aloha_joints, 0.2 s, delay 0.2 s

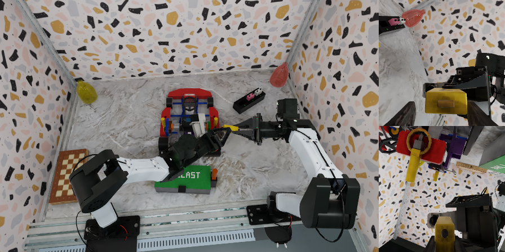R joints -7 70 49 -41 -70 103, 257 -173 214, 27 92 -29, -94 18 -29, 18. L joints -60 99 48 47 -3 -66, 251 -132 210, 53 -85 -7, -32 -27 91, 55. Camera -157 17 910, 54 -3 -84, -8 -100 -2
[-1.054, 1.734, 0.838, 0.815, -0.046, -1.153, 0.60, -0.115, 1.220, 0.859, -0.713, -1.230, 1.793, 0.19]

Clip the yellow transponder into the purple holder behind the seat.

[-1.054, 1.733, 0.864, 0.793, -0.056, -1.146, 0.48, -0.115, 1.220, 0.859, -0.713, -1.230, 1.793, 0.04]
